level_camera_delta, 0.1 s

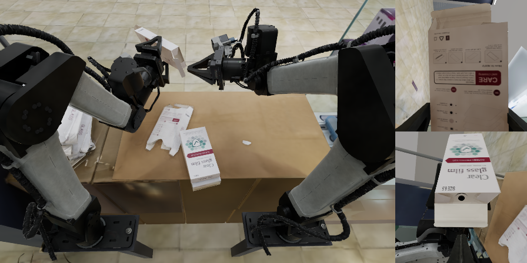R -9 341 453, -96 16 22, 20 96 19, 0. L -101 345 533, 30 -13 95, -11 -99 -11, 81. Camera 555, 1 82 58, 100 -2 0

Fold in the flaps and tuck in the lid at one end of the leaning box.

R500500500500500500500 L499504501499499500497
